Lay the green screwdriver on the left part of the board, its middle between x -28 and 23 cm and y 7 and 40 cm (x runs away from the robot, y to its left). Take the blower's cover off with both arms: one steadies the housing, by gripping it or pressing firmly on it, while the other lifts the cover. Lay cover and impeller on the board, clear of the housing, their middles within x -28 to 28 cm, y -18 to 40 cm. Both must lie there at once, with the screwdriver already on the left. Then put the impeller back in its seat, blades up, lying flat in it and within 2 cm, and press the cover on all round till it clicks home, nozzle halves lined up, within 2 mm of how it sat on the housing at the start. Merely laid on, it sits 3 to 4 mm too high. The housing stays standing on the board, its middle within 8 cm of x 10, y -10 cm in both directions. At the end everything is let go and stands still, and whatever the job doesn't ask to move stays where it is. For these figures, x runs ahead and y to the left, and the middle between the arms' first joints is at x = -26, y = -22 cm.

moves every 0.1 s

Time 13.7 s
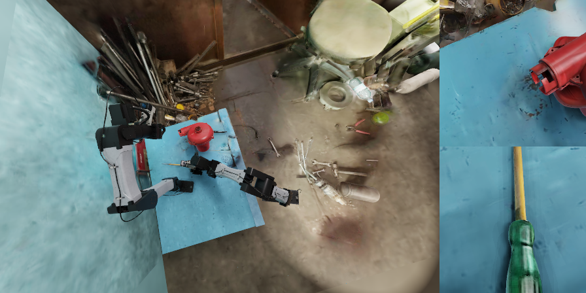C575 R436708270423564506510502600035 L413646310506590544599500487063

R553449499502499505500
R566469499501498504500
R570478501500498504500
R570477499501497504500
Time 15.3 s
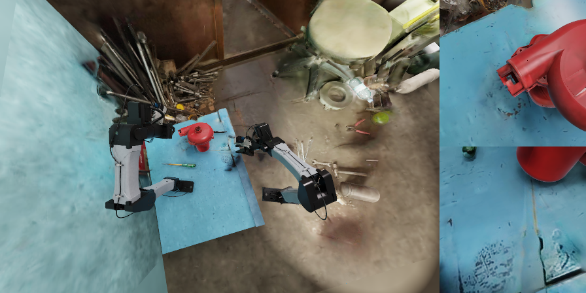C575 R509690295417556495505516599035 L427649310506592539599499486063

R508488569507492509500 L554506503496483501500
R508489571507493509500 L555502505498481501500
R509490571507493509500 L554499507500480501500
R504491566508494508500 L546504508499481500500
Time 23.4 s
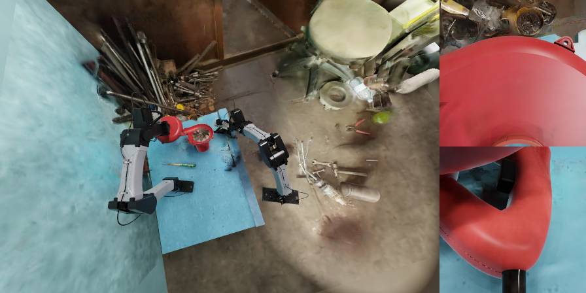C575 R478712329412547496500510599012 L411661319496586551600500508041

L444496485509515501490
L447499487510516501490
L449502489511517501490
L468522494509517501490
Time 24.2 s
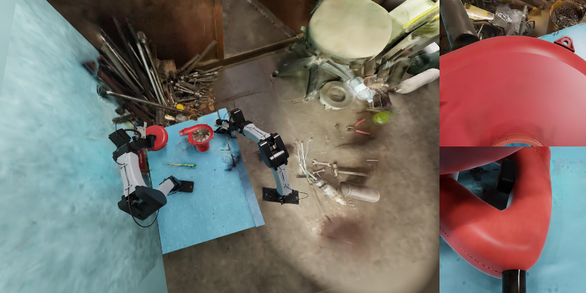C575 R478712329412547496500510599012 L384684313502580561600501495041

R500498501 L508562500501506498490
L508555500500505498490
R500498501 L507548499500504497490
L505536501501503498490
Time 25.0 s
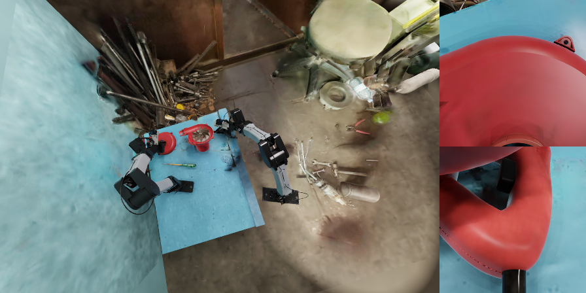C575 R478712329412547495500511599012 L385711313504579562600501491041

L504516501
L504516497498501498490
L504515494496501499490
L504515492495500499490
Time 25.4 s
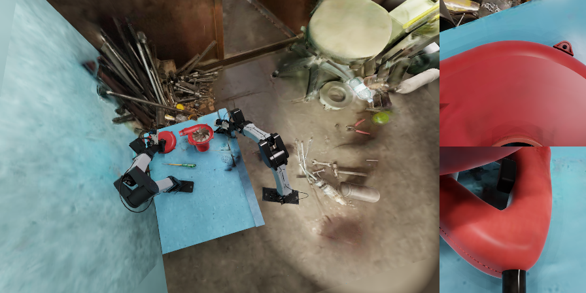C575 R478712329412547495501511599012 L385712315506576565600501490041

L503515492494500499490
L503515492494500499490
L503515492494500499490
L503515492494500499490
L503515492494500499490
L502508496494500499518
L500500500494500499518
L499500501495500500516
L496497504
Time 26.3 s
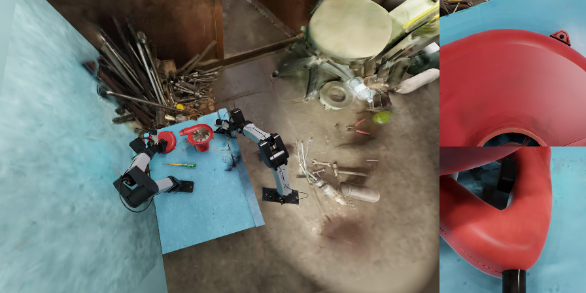C575 R477712329412548496501511599012 L385712314507578562600498491057

L492474507502500504500
L488451509505500506500
L493433505505501506500
L499423501504502506500
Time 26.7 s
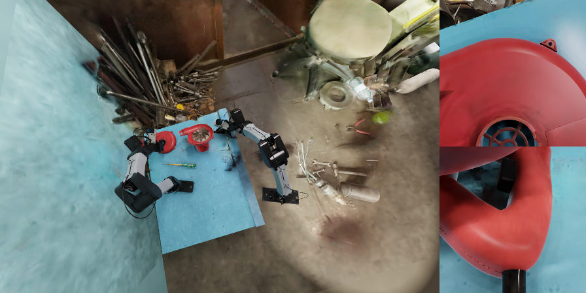C575 R477712329412548496501511599012 L386702312508580559599497490057

L512429496498504503500
L522436495494505501500
L526434498493506501500
L527430500494506502500
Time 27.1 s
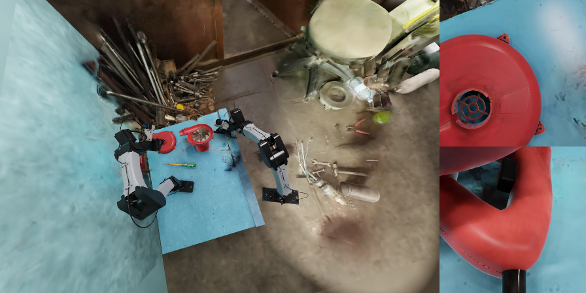C575 R477712329412548496501511599012 L394683307515587547598492485057

L530428502496505503500
L535431501495504502500
L548451500494503501500
L557468501494502501500
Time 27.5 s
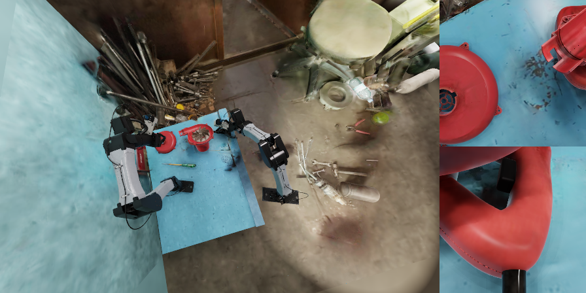C575 R477712329412548496501511599012 L409663306518590539596491475057

L565483497492500500500
L565487496492497499500
L565489497492495499500
L565490497492494499500
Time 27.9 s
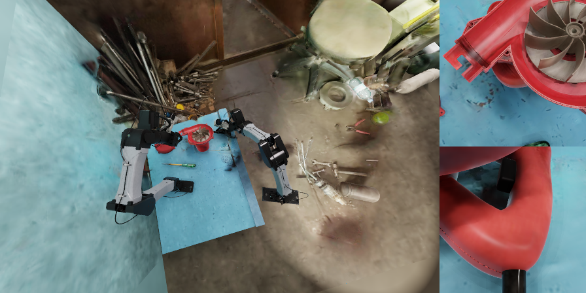C575 R477712329412548496501511599012 L434661304521594528594488468057

L562491498493494499500
L558491498494494499500
L542502502496493499500
L529513506498493500500
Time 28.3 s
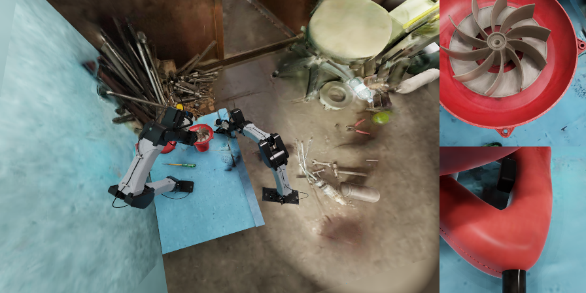C575 R477712329412548496501511599012 L452661303523595521594484469057

L515516507500494500500
L508519503498496502500
L503513501498497502500
L502506500
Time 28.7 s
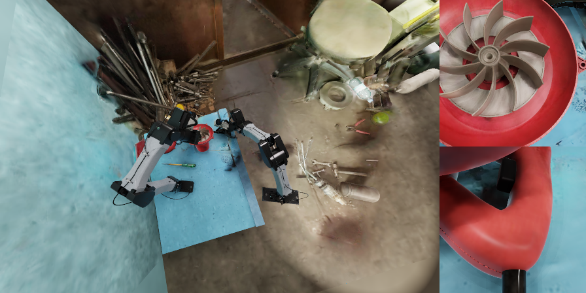C575 R477712329412548496501511599012 L455666305522595521595484472057

L502503499
L502502499
L502501499
L502501499
L502501500
L502501499
L502500499
L502501500
L502500500
L502501499
L502501499
L502501499
L502500500
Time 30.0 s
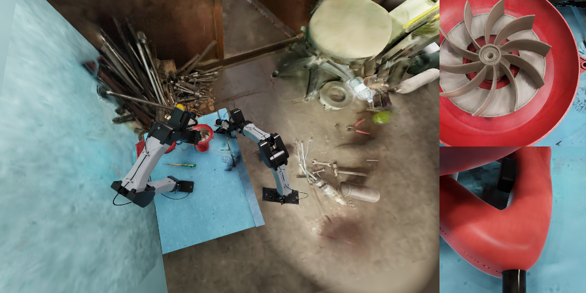C575 R477712329412548496501511599012 L455666305522595521595484473057

L502500500
hold
L502500500
L502500500
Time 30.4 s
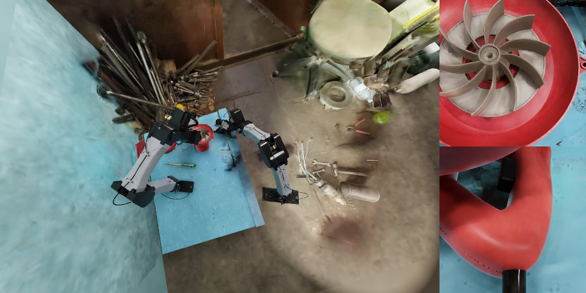C575 R477712329412548496501511599012 L455666305521595521595485473057

hold
hold
hold
hold
hold
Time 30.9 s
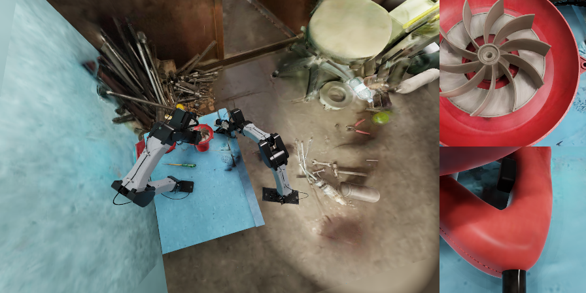C575 R477712329412548496501511599012 L455667305521596521595485473057

hold
hold
L502506503501501499460
L504513505501501499460
L503521504499502500477
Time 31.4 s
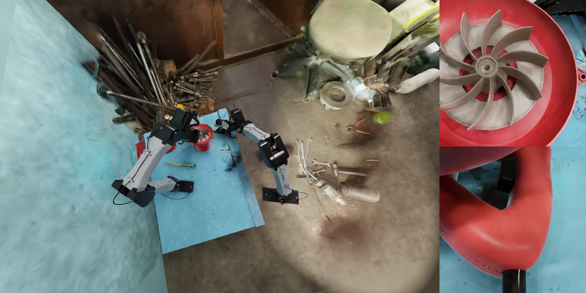C575 R477712329412548496501511599012 L456668307522595523595485473017

L502526502498502501495
L503526503498502500500
L503526502498503500500
L503524501498503500500
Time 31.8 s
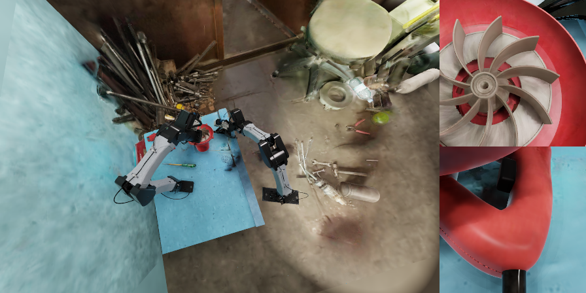C575 R477712329412548496501511599012 L458676309522595523595485473014

L503523500498503501500
L503521500498502501500
L503519499498502500500
L501514498
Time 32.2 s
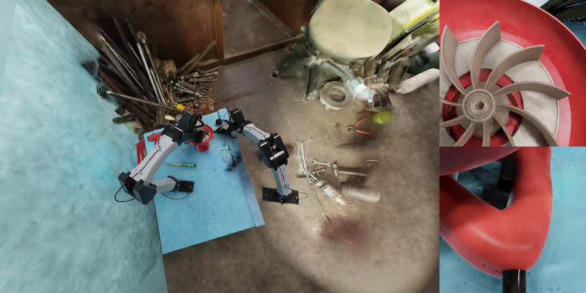C575 R477712329412548496501511599012 L459681310522595523595485472014

L500509496
L500505496
L500504497
L500504497
L500504497
L500504497
L500504497
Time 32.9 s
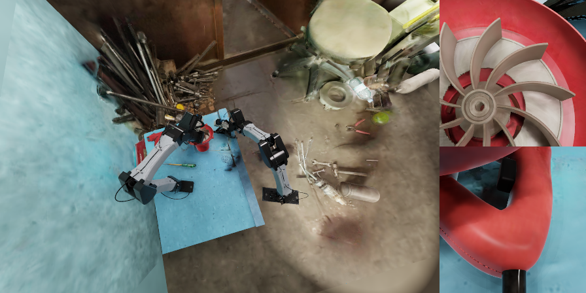C575 R477712329412548496501511599012 L459682310522595522595485472014

L500504497
L500502498
hold
hold
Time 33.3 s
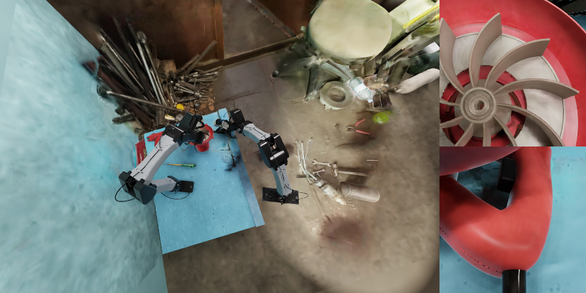C575 R477712329412548496501511599012 L458683310521595522595485471014

hold
L500500500499501500486
L499500500499500500486
hold
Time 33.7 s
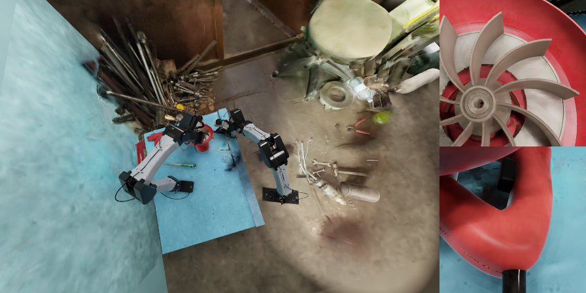C575 R477712329412548496501511599012 L459683310522595521594485471004

hold
L501482507502500499500
L503464515504500497497
L504448515507500497497
L504440515511500497497
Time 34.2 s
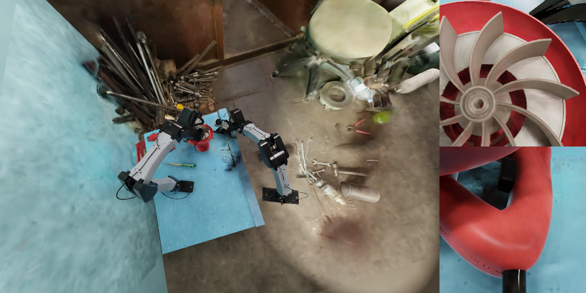C575 R477712329412548496501511599012 L460674311523595522594485470004

L504443496518499500497
L505447482524498502497
L512463459523494503497
L515480447518488503497
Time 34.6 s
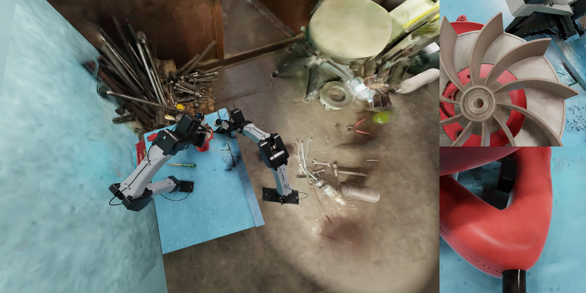C575 R477712329412548496501511599012 L466661301524589538592491462004

L518496443514483503497
L517501447513479503497
L517498450514477500497
L518494454517475497497
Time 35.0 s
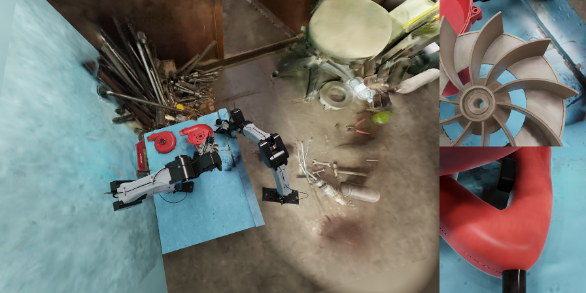C575 R477712329412548496501511599012 L475664277514588546594503465004

L521506460517474496497
L526512465517474493497
L519528484515475490497
L512542498512478488497
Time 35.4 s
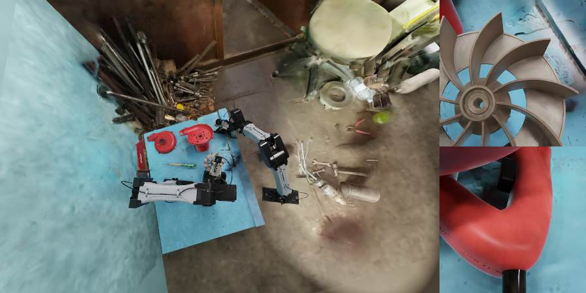C575 R477712329412548496501511599012 L483675263504583556598507482004

L502554509509480491498
L498561509507484496498
L498560508506487498497
L497556508506488499498
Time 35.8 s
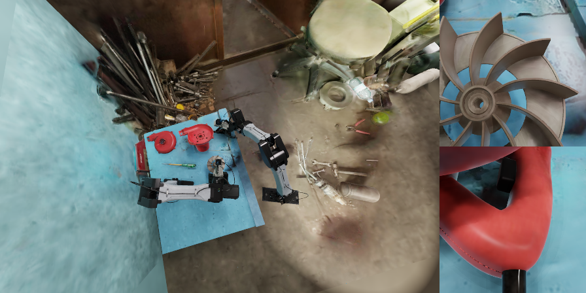C575 R477712329412548496501511599012 L484698264499581558600503497004

L497546508506490499498
L497538508506491499497
L498527509506493499498
L498520509506495499498
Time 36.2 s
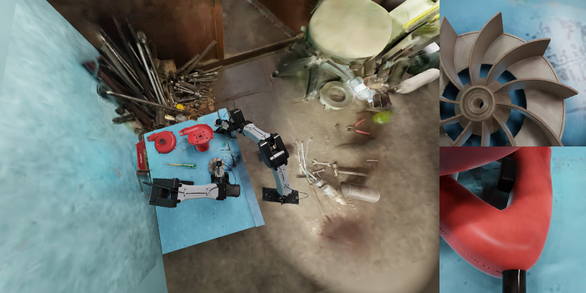C575 R477712329412548496501511599012 L484712264495581559600504504004

L498515508506496499498
L497514508505497499498
L497515507504498500498
L495519505503498501498
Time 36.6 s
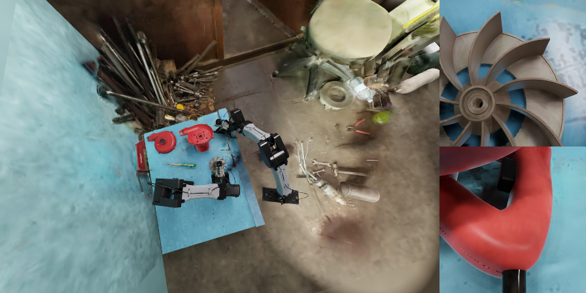C575 R477712329412548496501511599012 L485715266497578563600501505004

L494518503501498502498
L492517501499497503498
L491516499497497503497
L491516497496497503498
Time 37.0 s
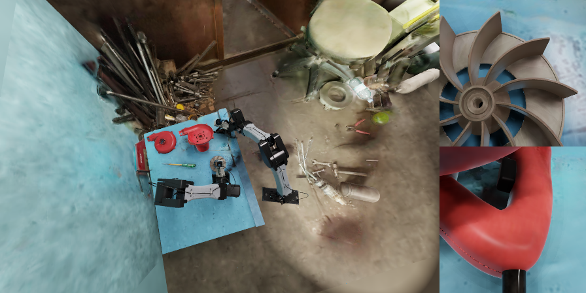C575 R477712329412548496501511599012 L486715267497575567600500504004

L491516497495497503498
L491516496495497503498
L491516496495497503498
L491516496495497502498
L495508498495497502514
L499501500495497503511
L500500500495497502507
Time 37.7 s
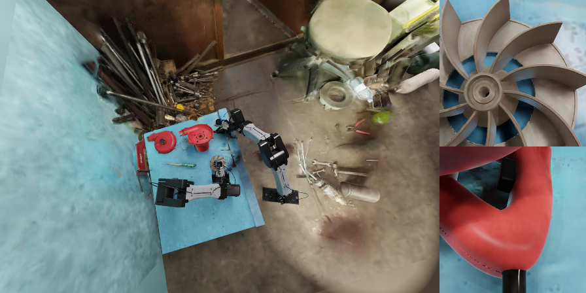C575 R477712329412548496501511599012 L484717266494577563600503505015

L505495503499497499500
L514482503500498494500
L521471504501498491500
L520465504501498490500
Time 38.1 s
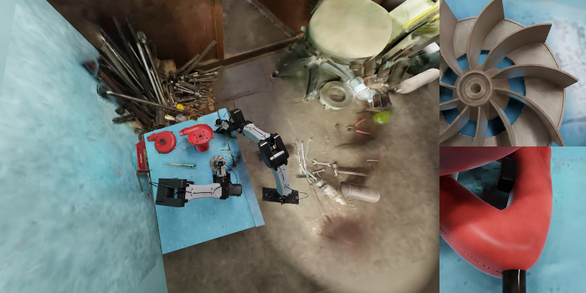C575 R477712329412548496501511599012 L487714265495579561600502506015

L514461505502498491500
L508460505502499493500
L507460505502498493500
L507465505502498494500
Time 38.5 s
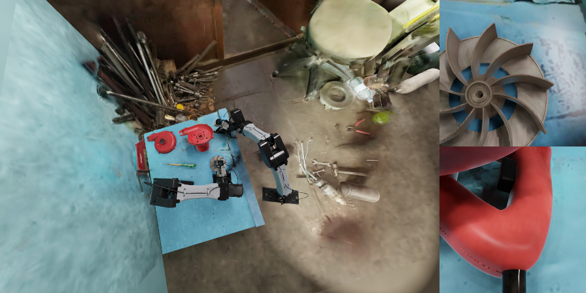C575 R477712329412548496501511599012 L488706265496579561600501506015

L508469505502498494500
L500486505502499498500
L493500505502499501500
L493504505
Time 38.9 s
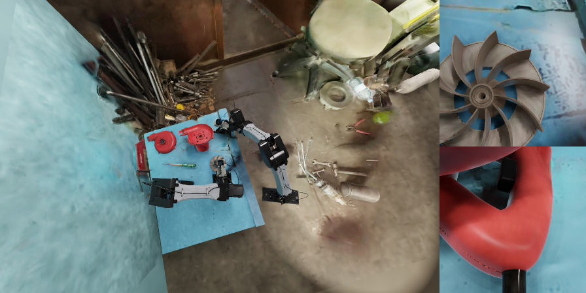C575 R477712329412548496501511599012 L487704265495579561600502506015

L494506505
L497502505
L497500505
L498499505
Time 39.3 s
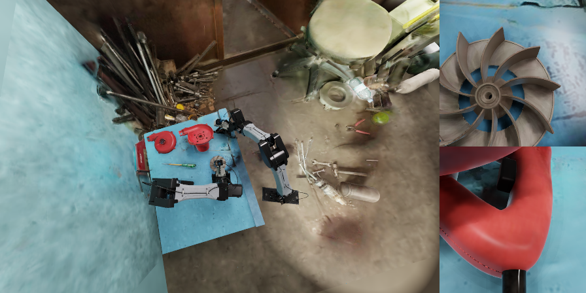C575 R477712329412548496501511599012 L486705265495579561600502506014

L498498505
L498498505
L498499505
L498498505
L498498505
L498498505
L498498505
L498498505
L499498505
L500498504
L500498503
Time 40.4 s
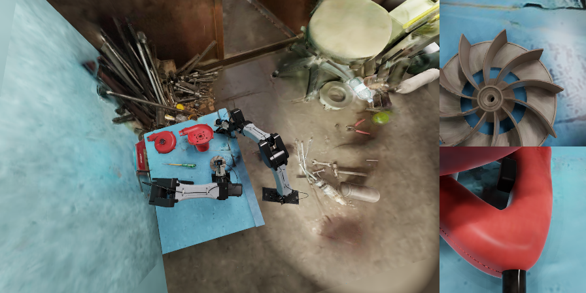C575 R477712329412548496501511599012 L486706266494579561600502507014

L500498503
L500498503
L500498503
L500497503
L500497503
L500497502
L500498502
L501498502
L500498502
L501497502
L501497502
L502505504
L503513506
L500519506
L497521504502500503500
